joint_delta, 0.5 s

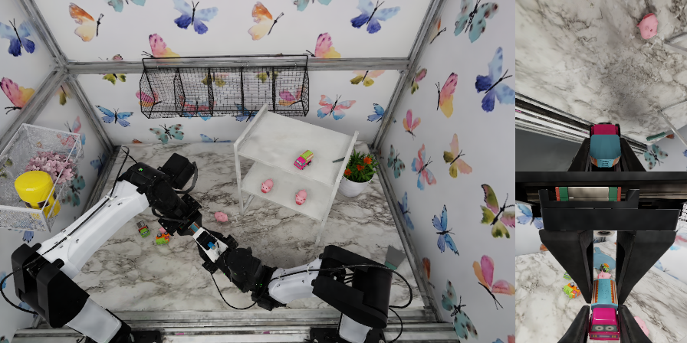R joints 68 97 37 56 21 -12, 234 89 186, 70 71 -7, 71 -67 22, 26. L joints -31 93 88 -76 14 -77, 252 110 196, 2 -29 -96, 70 -68 21, 23. Camera -122 -61 893, 63 -1 -77, -1 -100 0

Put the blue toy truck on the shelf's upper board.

R500501500500499501497 L500500499500500499519
